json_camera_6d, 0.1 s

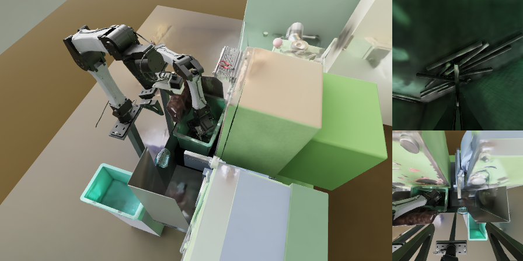R -106 -99 767, 45 60 66, -32 80 -51, 92. L -15 -11 1370, -19 40 90, -84 41 -36, 6. Camera 1200, -1 -53 -85
{"right": {"position": [-0.106, -0.099, 0.767], "rotation": [0.837, -0.020, -0.546, -0.317, 0.797, -0.515], "gripper": 0.092}, "left": {"position": [-0.015, -0.011, 1.370], "rotation": [0.508, 0.822, -0.256, -0.839, 0.407, -0.361], "gripper": 0.006}}

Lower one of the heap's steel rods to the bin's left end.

{"right": {"position": [-0.106, -0.100, 0.767], "rotation": [0.837, -0.020, -0.546, -0.317, 0.797, -0.515], "gripper": 0.092}, "left": {"position": [-0.008, -0.009, 1.361], "rotation": [0.512, 0.812, -0.279, -0.841, 0.408, -0.355], "gripper": 0.000}}
